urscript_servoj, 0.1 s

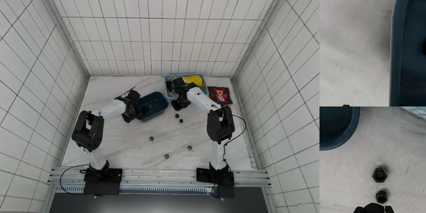R joints 32 114 96 -60 -2 -3, 383 -110 109, 17 13 -98, 49 -87 -3, 21. L joints -23 101 68 -44 -4 -54, 334 168 70, 22 -3 -97, 49 -86 14, 41. Camera -180 -4 992, 55 1 -84, 1 -100 0
servoj([0.5597, 1.9940, 1.6732, -1.0418, -0.0363, -0.0502]) # right
rq_move(196) # right
servoj([-0.4090, 1.7639, 1.1827, -0.7687, -0.0626, -0.9445]) # left
rq_move(141) # left

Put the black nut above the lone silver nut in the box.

servoj([0.5734, 1.9984, 1.7359, -1.0836, 0.0008, 0.0013]) # right
rq_move(255) # right
servoj([-0.4158, 1.6574, 1.2636, -0.9162, -0.0714, -0.9588]) # left
rq_move(138) # left
